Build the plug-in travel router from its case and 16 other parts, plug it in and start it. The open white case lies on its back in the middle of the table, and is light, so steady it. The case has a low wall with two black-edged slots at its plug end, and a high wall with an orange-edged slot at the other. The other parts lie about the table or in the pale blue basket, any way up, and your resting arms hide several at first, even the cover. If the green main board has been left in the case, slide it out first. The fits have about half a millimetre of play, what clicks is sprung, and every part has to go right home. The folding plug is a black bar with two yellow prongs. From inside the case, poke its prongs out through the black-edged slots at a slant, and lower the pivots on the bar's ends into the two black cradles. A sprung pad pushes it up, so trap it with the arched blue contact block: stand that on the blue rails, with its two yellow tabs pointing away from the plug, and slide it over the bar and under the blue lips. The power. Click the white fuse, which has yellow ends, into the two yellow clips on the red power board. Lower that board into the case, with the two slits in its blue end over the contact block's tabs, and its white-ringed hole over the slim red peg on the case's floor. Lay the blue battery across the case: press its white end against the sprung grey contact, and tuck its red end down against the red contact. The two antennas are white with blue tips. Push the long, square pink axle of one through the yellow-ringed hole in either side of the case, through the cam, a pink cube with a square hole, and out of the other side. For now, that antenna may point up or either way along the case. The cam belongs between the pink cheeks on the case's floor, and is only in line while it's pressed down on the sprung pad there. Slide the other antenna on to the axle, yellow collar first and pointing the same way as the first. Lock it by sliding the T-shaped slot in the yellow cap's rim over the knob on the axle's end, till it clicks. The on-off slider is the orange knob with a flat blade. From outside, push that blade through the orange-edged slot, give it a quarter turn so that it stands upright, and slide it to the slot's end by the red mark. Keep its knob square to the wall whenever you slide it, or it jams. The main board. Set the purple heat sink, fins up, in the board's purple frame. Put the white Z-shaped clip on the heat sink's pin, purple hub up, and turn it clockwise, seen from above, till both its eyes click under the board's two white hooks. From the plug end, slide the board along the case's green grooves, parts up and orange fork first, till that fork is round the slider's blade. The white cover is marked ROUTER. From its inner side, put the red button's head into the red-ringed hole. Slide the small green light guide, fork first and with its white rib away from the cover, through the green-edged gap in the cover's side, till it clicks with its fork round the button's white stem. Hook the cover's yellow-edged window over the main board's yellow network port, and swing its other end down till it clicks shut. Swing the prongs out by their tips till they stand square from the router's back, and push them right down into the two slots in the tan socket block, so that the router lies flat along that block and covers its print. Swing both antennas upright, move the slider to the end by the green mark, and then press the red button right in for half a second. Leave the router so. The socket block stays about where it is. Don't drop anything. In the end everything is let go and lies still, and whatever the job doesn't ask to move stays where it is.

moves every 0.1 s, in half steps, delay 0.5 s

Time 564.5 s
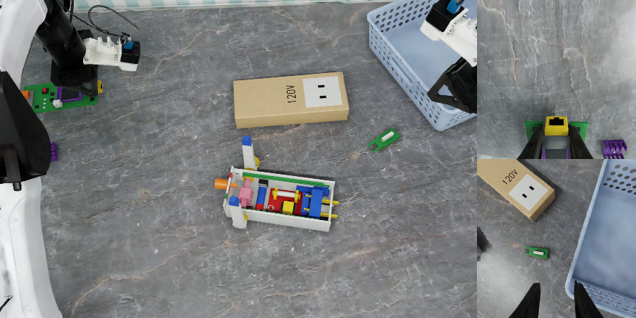C561 R562644353463584539574501568034 L414664377499600506512506401026

R573504510506528498500 L553446473
R587508507506532500500 L564442469500496498490
R574504506506528500500 L551446473
R572506504506528498500 L557446475
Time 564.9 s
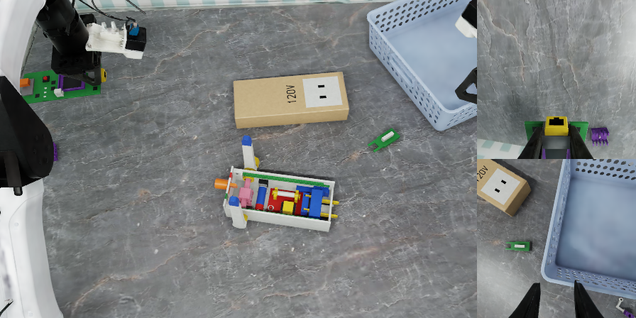C561 R573646354468584544582501557034 L421653374499600507510507401026

R572510502508528498500 L561450473504496498490
R584516500508532498500 L571452470
R574510502506526498500 L555460475
R572512504508526496500 L561462477504496498490
